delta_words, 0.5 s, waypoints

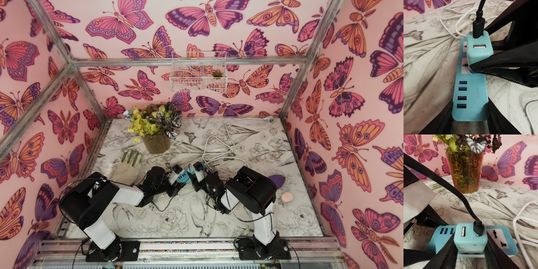R -52 825 443, -62 24 74, 77 0 64, 40. L -111 867 413, 63 59 50, 62 0 -78, 50. Camera 888, -1 77 63, 100 1 0

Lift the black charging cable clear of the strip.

R right 9 down 30 near 7 tipnear 4 cw 1 tipright 4 close 12 L left 2 down 4 near 2 tipnear 1 tipleft 1 close 10
